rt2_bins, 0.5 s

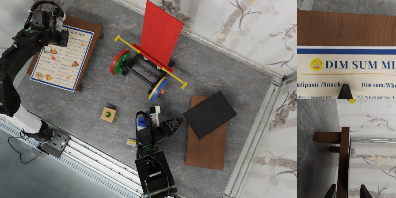R 327 -197 89, 86 -50 -7, 7 -3 100, 34. L 429 439 101, 46 10 -88, 21 -98 -1, 0. Camera 203 -118 1022, 16 9 -98, 46 -89 -1

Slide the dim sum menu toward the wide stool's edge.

0 128 128 128 128 128 128 163 138 129 159 128 128 128 255
